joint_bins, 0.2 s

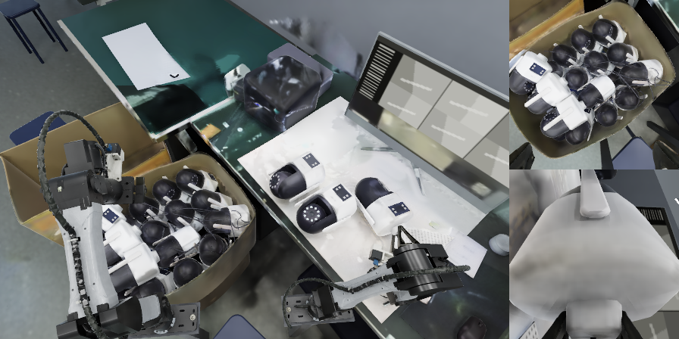R joints -85 121 30 78 -83 -102, 192 -518 81, 100 -3 -3, 3 -3 100, 40. L joints 12 76 98 -83 5 11, 274 276 312, 48 1 -88, 0 -100 -2, 93. Camera -126 -44 981, 55 -3 -83, -7 -100 -1

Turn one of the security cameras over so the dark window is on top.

128 129 128 132 129 131 0 128 128 128 128 128 128 255
